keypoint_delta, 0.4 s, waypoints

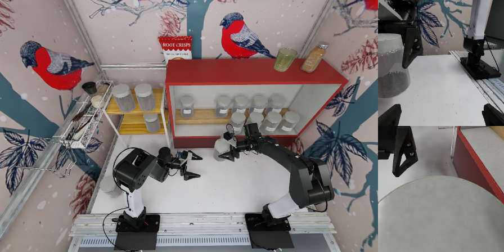R 174 722 444, -83 53 15, 19 1 98, 80. L 51 731 348, 99 0 -16, -16 -2 -99, 91. Camera 883, 0 76 65, 100 0 0

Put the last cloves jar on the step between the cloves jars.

R472447508494490611565483567 L500500500499500496501500504
